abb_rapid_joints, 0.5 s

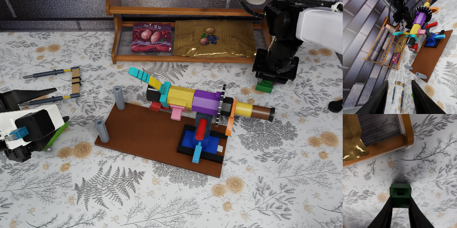R joints 6 127 102 -50 6 24, 485 -274 39, 25 -8 -97, -33 -94 -1, 30. L joints -5 37 31 -15 34 65, 251 190 228, 72 -62 -30, -58 -30 -76, 49. Camera -30 4 590, 59 -2 -81, -2 -100 1
T_ROB_R: MoveAbsJ [5.8,127.3,101.9,-50.3,5.6,24.0], vmax, fine, tool0;
T_ROB_R: g_MoveTo 29.8;
T_ROB_L: MoveAbsJ [-4.7,37.4,30.6,-14.6,34.1,64.8], vmax, fine, tool0;
T_ROB_L: g_MoveTo 49.3;

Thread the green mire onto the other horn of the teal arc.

T_ROB_R: MoveAbsJ [5.8,126.7,101.5,-49.9,5.7,24.0], vmax, fine, tool0;
T_ROB_R: g_MoveTo 0.0;
T_ROB_L: g_MoveTo 49.6;
